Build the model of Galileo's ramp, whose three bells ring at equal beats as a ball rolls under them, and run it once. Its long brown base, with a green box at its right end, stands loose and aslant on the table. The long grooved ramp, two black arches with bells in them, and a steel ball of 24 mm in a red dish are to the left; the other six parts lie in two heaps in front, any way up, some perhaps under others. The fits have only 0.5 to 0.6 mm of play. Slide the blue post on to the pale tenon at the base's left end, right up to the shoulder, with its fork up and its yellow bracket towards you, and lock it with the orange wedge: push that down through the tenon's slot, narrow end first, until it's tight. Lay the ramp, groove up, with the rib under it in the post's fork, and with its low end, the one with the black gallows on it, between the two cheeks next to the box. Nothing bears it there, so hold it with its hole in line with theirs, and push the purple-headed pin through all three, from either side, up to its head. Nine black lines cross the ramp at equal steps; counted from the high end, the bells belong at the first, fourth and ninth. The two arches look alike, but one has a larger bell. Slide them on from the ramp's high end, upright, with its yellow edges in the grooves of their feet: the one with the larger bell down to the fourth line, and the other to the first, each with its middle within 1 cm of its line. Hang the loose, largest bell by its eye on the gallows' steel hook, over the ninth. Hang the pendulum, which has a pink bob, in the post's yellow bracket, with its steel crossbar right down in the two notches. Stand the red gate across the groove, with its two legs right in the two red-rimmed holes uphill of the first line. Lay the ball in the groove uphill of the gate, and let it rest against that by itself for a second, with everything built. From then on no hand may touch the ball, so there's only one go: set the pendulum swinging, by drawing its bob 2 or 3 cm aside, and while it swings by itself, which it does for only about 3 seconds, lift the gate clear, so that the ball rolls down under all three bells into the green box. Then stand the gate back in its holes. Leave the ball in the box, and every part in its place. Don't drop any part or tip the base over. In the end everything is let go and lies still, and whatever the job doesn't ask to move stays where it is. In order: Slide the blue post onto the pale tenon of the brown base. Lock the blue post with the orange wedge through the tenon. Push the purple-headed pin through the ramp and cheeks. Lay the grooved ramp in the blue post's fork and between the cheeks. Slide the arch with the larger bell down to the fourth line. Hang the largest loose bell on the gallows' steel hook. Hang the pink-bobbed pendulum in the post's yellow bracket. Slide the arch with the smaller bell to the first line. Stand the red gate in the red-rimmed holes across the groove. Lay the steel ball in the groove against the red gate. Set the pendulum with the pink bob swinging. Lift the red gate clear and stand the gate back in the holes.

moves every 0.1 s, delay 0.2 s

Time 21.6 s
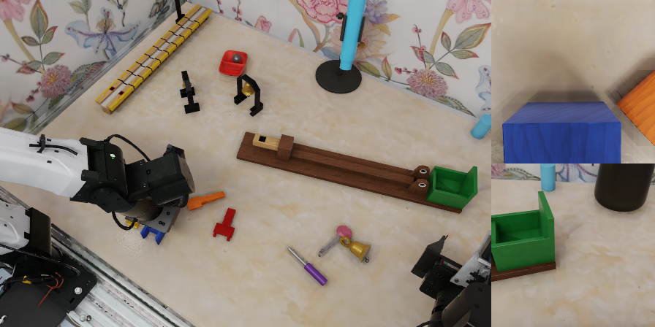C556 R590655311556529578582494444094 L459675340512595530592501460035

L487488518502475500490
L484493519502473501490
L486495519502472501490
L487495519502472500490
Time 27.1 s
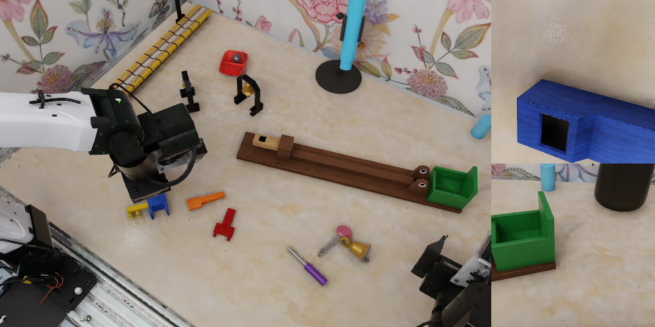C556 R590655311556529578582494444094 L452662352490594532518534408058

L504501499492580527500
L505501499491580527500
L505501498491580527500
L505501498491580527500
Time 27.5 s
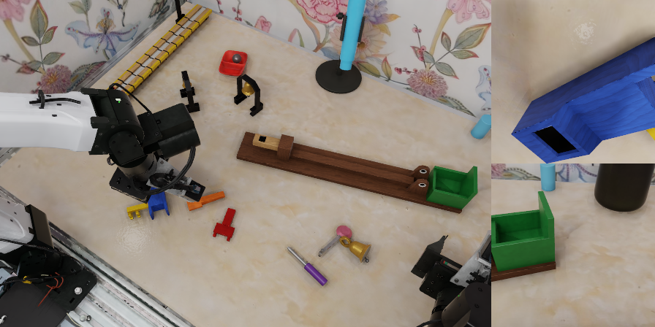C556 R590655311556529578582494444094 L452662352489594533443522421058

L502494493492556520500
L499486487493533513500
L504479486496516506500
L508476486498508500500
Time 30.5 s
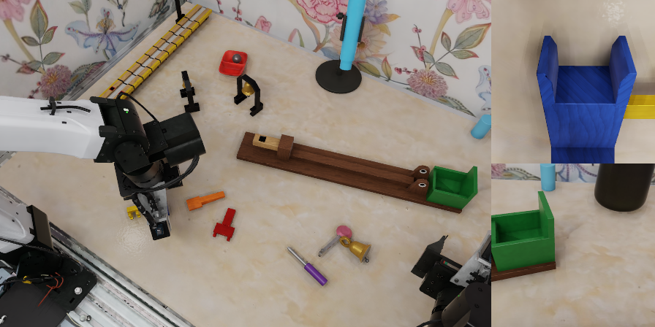C556 R590655311556529578582494444094 L455667352493594534404502473058

L497515504
L496513503500500501500
L493514503
L493514503
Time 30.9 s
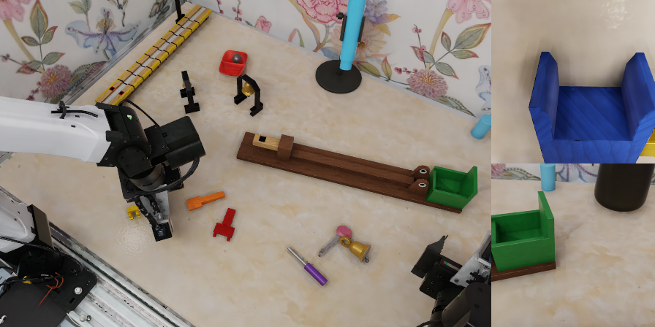C556 R590655311556529578582494444094 L455671353493594534404503473058

L492512502
L492511502500500502500
L491511502
L491510502
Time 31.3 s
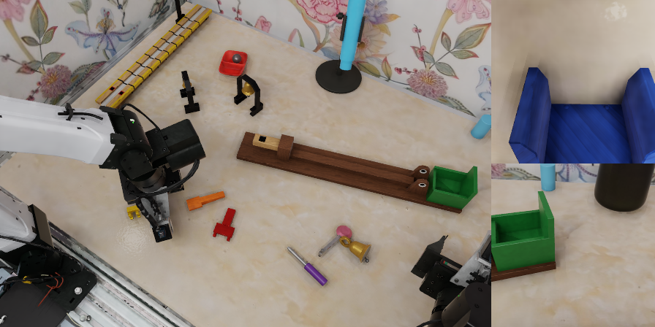C556 R590655311556529578582494444094 L454674354492594534404502473058

L492508501
L494506501
L494505500
L493505500
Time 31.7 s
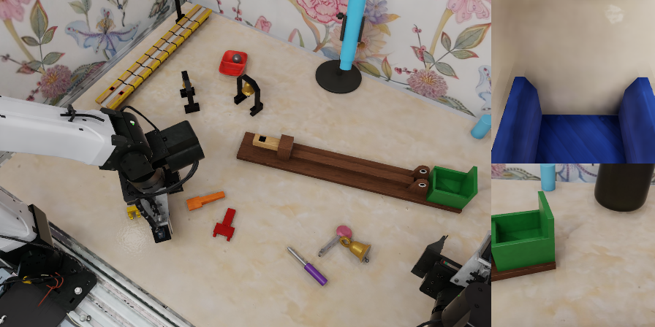C556 R590655311556529578582494444094 L454675354492594534404502473058

L493505500
L494504500
L497502501
hold
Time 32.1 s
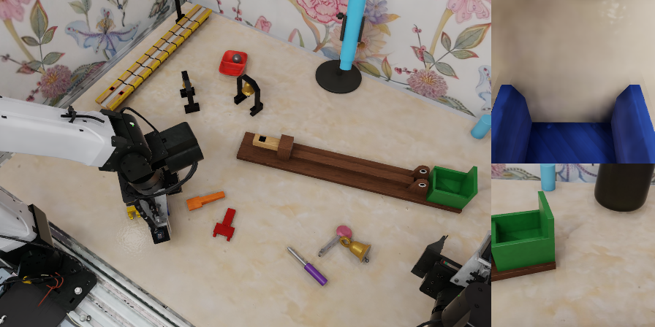C556 R590655311556529578582494444094 L452676354491594534404501473058

hold
hold
hold
hold
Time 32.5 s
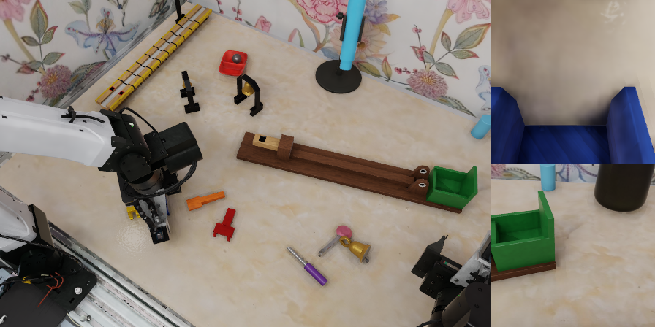C556 R590655311556529578582494444094 L452676354491594534404501473058

L499501500499499501460
L499500500499499501460
L499500500499499500461
L500500500500499500466
L500500500500500500465
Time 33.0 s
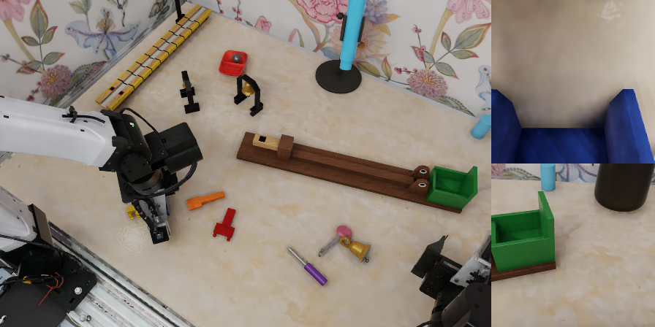C556 R590655311556529578582494444094 L452676354491594534404500473035

L500499500500500500465
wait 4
R489498503 L500488495496500500490
R479497506501499501500 L500477491492500499490
R467493510502497501500 L506471494489497495490
R463489510503496501500 L513469500489496490490
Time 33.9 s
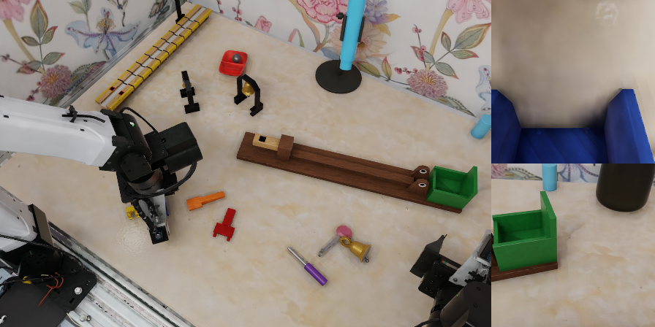C556 R587655313554529579584494445094 L451675353489595531404498472035

R463488510504496500500 L516471503489495488490
R477493505503499501500 L512480499491497491490
R477496505502499501500 L513482499491497490490
R473495507503498501500 L515483500490496489490
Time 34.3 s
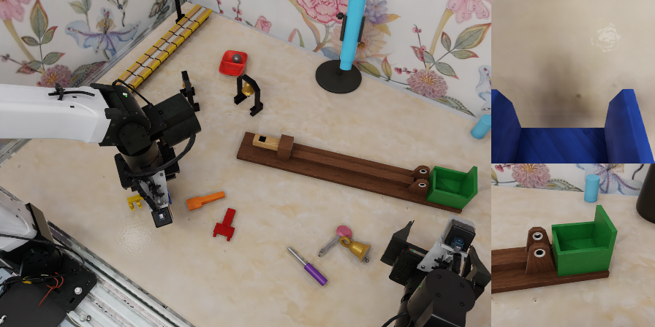C556 R574652318547525585588495453094 L455667355496598521406503465035

R464493510504496501500 L518479504489495487490
R473494507504498501500 L518483502492497489490
R476493506504499501500 L518485501491497489490
R474491508505498500500 L517487500489497489490
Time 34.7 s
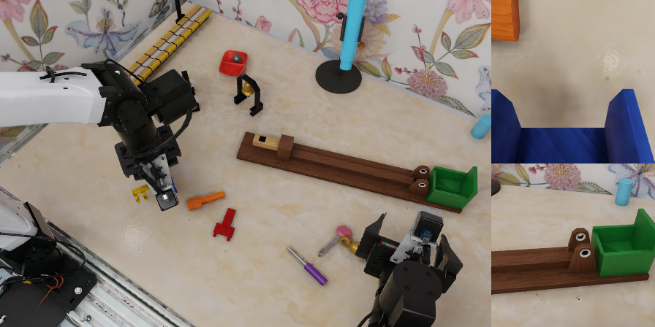C556 R563651322541525588591495459094 L458663358504599513410509458035

R465490512506495500500 L519484504488495488490
R474491510506497500500 L518485503491496489490
R475492512506498501500 L519486501491497488490
R472491514506497501500 L519486501490496488490
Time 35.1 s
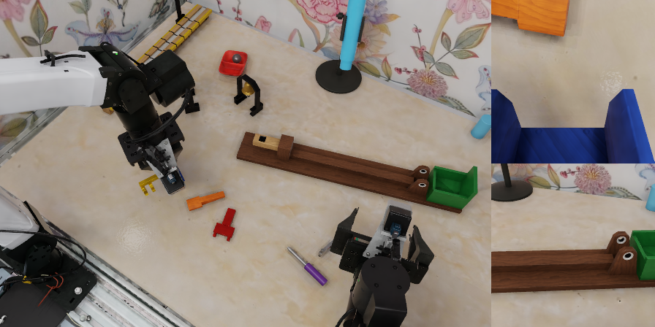C556 R553651325534523591594496466094 L461660360511599505413512452035

R464489518507495501500 L521484504489494486490
R474489514507497501500 L519485504491496488490
R475491514507498502500 L520485503491495487490
R472492514506497502500 L521485503490494487490
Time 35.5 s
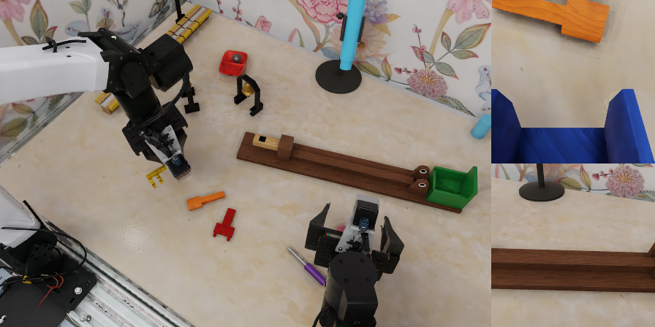C556 R541651329527521594596496473094 L464658362520598497417516447035

R462493517506495502500 L523484505489493485490
R472492514506496502500 L520486504491494488490
R473494514506497502500 L520486503490495487490
R471496514506497502500 L522486504490494486490
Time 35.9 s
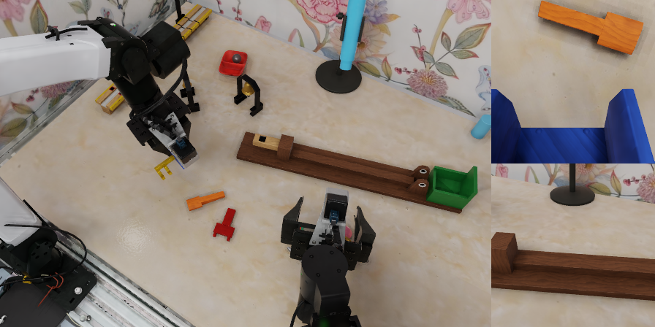C556 R532652332521520596598496479094 L467656364528596492421518441035

R462498517506495501500 L523485506488493485490
R470496513506496502500 L520486505491495487490
R473497512505496502500 L522485506491495486490
R471499513505496501500 L523485506490494485490
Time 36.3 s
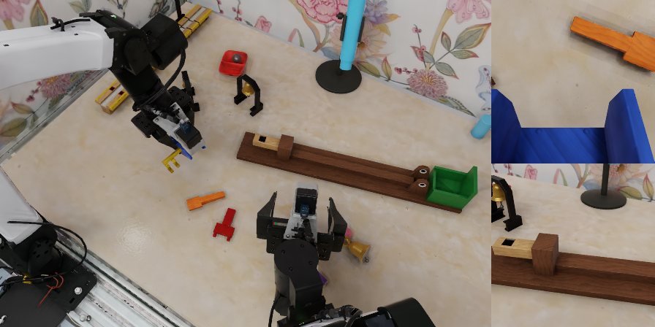C556 R521653337514518597599497486094 L470655366536592485427518435035

R462502516505494501500 L525485509489493483490
R470502512504496501500 L522486507492495485490
R473503511503496501500 L525486509491494483490
R473503512504497501500 L529484513489492480490
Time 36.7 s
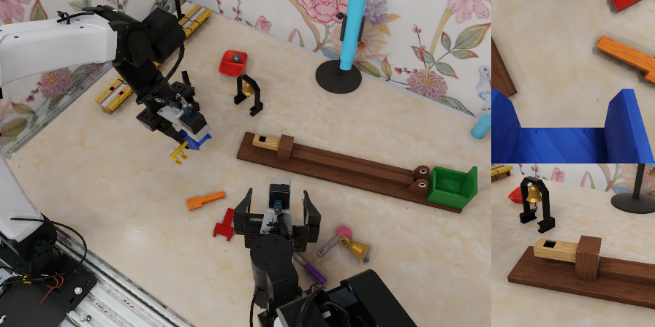C556 R509656341506516598600497494094 L474654369546586479433518428035

R479502510503497501500 L533485518486490477490
R487501505 L535485520485490475490
R498496502 L536485520485490474490
R499495502 L537484520486490473490
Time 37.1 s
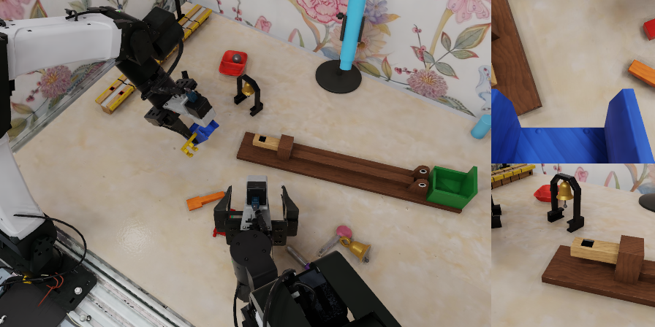C556 R502658344502515599600498498094 L479654373559576474443517419035

R500495502 L536484521487491472490
R500495502 L535486520487491472490
R500496502 L531494517485491474490
R500497502 L528499516484491476490
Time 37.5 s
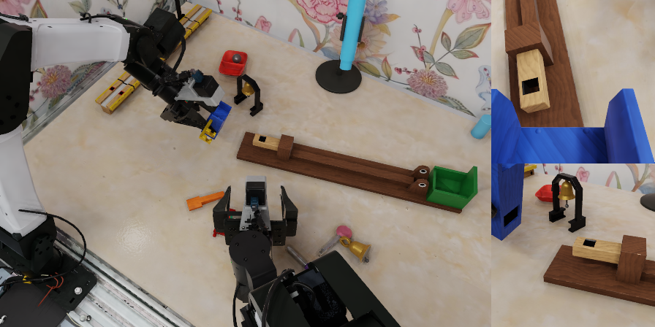C556 R502658344502515599600498498094 L487654379576559474457516411035

L526504510484492480490
L524504506485494484490
R501502500 L520500502488496487490
R501502499 L520497500493499490490
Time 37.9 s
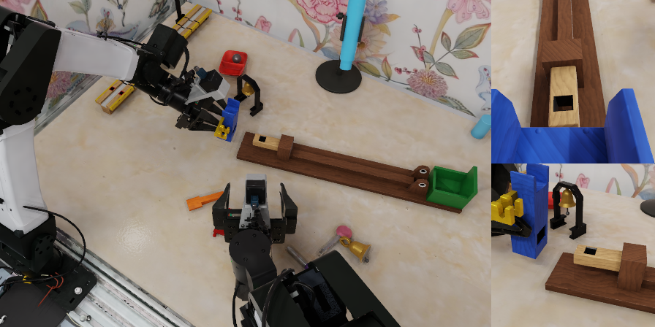C556 R502656344502513599600499498094 L492661382586544475470504405035

R500502499 L519496497497501491490
L518496494499503492490
L515498491499504493490
L512498491499504494490
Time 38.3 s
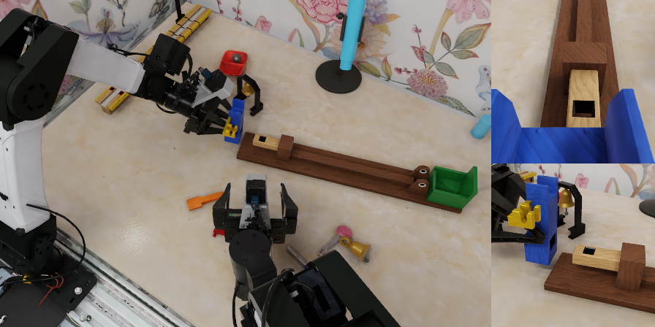C556 R502656344503513599600499497094 L495664384589540477475500403035

L511499491499504495490
L511499490499505495490
L511500489499505495490
L510500489499504496490
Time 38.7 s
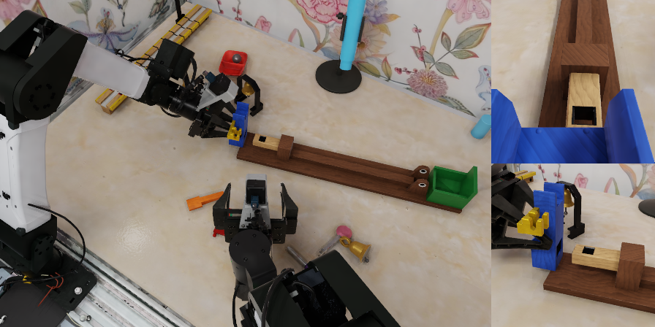C556 R502657344503513599600498497094 L497665383589538476474499403035

L508500490499504497490
L507500490499504497490
L506500491499503497490
L506500491499503497490
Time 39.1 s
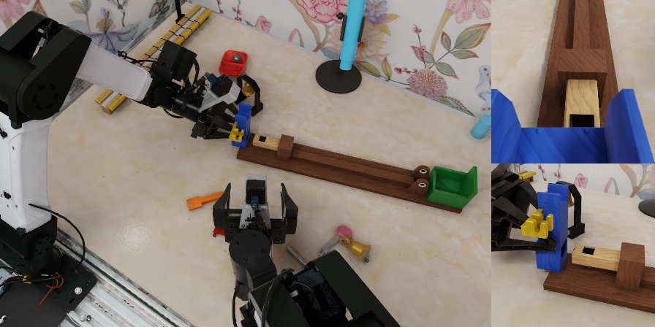C556 R502657344503513599600498497094 L498665383589537475473500404035

L505500491499503498490
L504500492499503498490
L503500494
L501500497
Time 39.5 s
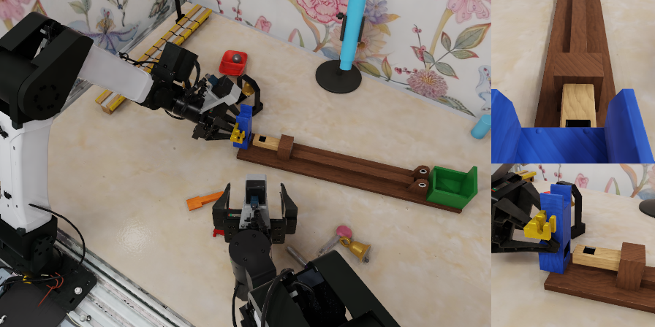C556 R502657344503513599600498497094 L499665381590536474472500404035

hold
hold
hold
L500499500
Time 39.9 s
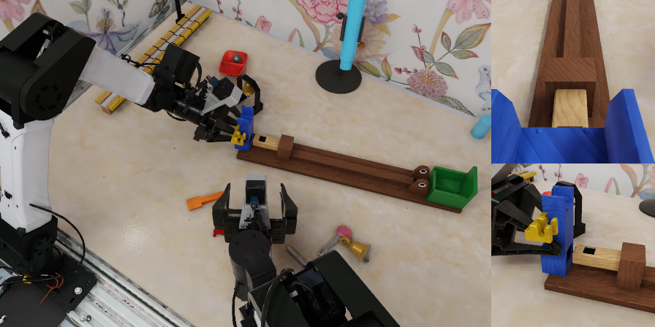C556 R502657344503513599600498497094 L499665381590535472471500404035

L501499500
L502499499
L502499499
L503499499
L503499500
L503499501
L503499502
L503499502
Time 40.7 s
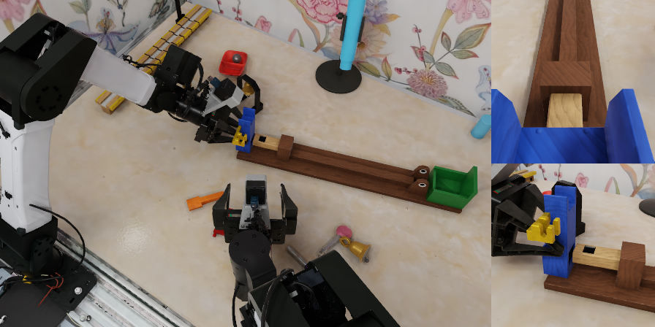C556 R502657344503513599600498497094 L500665379589535471470499405035

L503499503
L503499503
L503499503
L504499503
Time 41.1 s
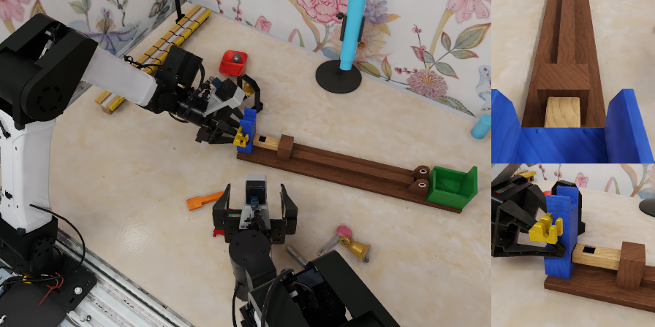C556 R502657344503513599600498497094 L501665379589535471470498405035

L505499502
L505499502
L506499501
L506499501503500500490
